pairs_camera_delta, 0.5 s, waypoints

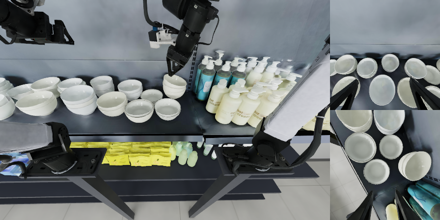R 29 -145 422, -31 52 79, 39 -70 61, 39. L -364 -229 386, -4 -11 99, 100 -1 4, 92. Camera 389, 2 -75 -66

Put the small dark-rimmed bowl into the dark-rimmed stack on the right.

R: position x=-114 y=+129 z=-17 rotation rx=+3.6 ry=-7.0 rz=-35.4 grip=-1
